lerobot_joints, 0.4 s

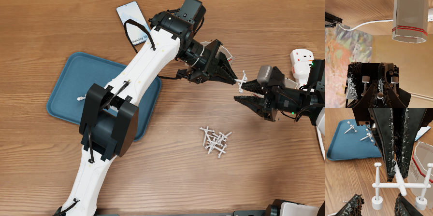R joints -14 85 49 -31 -64 -64, 314 -170 170, 39 83 -41, 90 -43 -2, 28. L joints -32 137 126 -65 65 -107, 347 -141 184, -39 -83 -41, 91 -41 -3, 4. Camera 30 40 900, 32 -1 -95, -3 -100 0
{"right_j1.pos": -13.9, "right_j2.pos": 85.2, "right_j3.pos": 49.4, "right_j4.pos": -31.2, "right_j5.pos": -63.5, "right_j6.pos": -63.8, "right_grip.pos": 33, "left_j1.pos": -31.7, "left_j2.pos": 137.4, "left_j3.pos": 125.6, "left_j4.pos": -64.5, "left_j5.pos": 64.9, "left_j6.pos": -106.5, "left_grip.pos": 5}

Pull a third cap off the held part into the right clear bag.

{"right_j1.pos": -13.9, "right_j2.pos": 85.2, "right_j3.pos": 49.4, "right_j4.pos": -31.2, "right_j5.pos": -63.8, "right_j6.pos": -63.8, "right_grip.pos": 28, "left_j1.pos": -31.7, "left_j2.pos": 137.4, "left_j3.pos": 125.6, "left_j4.pos": -64.5, "left_j5.pos": 64.9, "left_j6.pos": -106.5, "left_grip.pos": 0}
